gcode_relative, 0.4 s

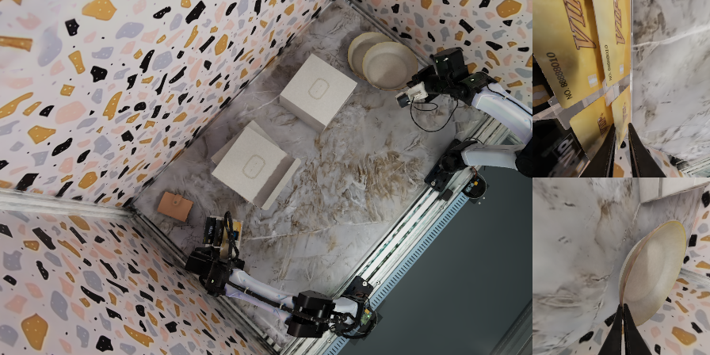R 284 -416 104, 50 -14 -86, 82 -24 52, 3. L 392 445 57, 0 1 -100, -88 -47 0, 16. Camera 367 282 1164, 10 -13 -99, -79 -62 0

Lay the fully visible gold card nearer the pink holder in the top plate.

T1 G91 G1 X-8.0 Y2.3 Z-9.1 A-1.3 B-4.8 C0.2 S0.0
T2 G91 G1 X0.8 Y0.3 Z0.8 A0.1 B-0.2 C0.0 S16.0
